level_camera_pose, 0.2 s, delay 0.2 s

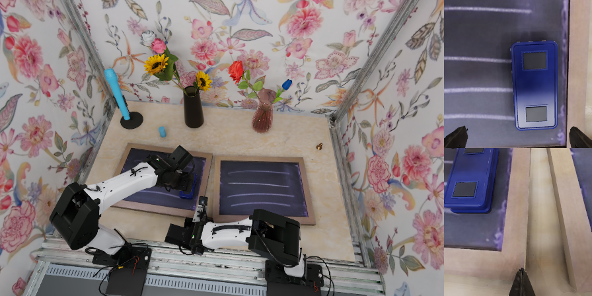R -68 931 310, -3 72 70, 99 13 -8, 0. L -151 875 426, 8 95 30, 98 -2 -18, 86. Camera 976, 2 83 56, 100 -2 0
R483733328497572570599513492000 L462719357508595530598498482086

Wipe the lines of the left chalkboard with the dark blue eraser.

R482728330493567574597521490000 L467720357505595530599500485086
